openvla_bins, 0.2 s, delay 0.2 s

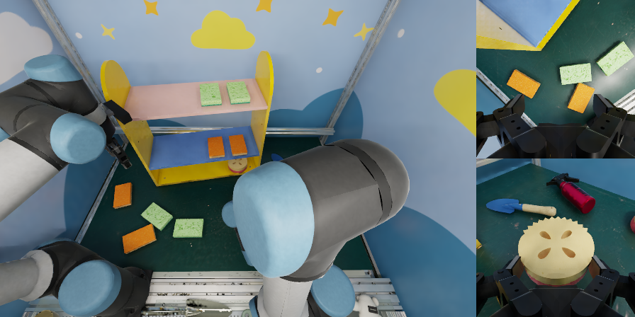R 151 163 796, 58 0 81, 66 59 -47, 82. L -375 -1 602, -2 62 79, 77 51 -39, 85. Camera 800, 2 -63 -78

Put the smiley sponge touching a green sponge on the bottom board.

83 112 137 133 105 97 125 128 128 128 128 128 128 255
